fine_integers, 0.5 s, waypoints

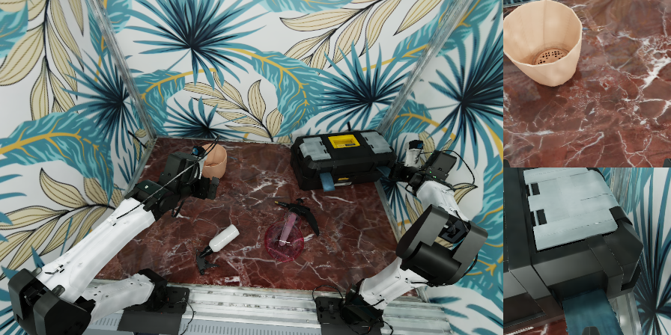R 457 -514 200, 84 -5 -54, -7 -100 -1, 0. L 315 185 232, 72 -18 -66, -24 -97 1, 94. Camera -101 20 817, 64 1 -77, 6 -100 3
45656,-51403,20004,27374,-1111,14890,0,31467,18513,23230,27512,-3199,12343,9433

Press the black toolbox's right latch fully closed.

45052,-52277,19771,27213,-941,15296,0,31470,18513,23233,27497,-3199,12369,9497
